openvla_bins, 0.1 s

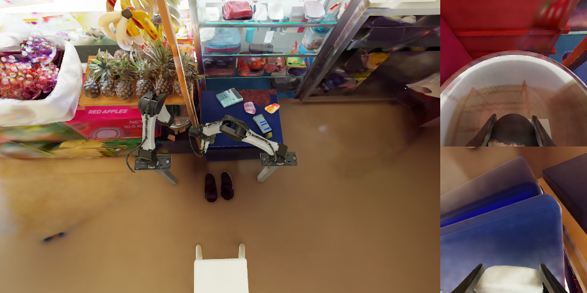R -78 -51 1498, 10 10 99, -95 -29 13, 57. L -314 -281 1491, 1 -54 84, 100 2 0, 40. Camera 1498, 0 -33 -94

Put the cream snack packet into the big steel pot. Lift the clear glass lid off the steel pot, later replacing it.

128 128 129 128 128 128 43 128 128 128 128 128 128 0
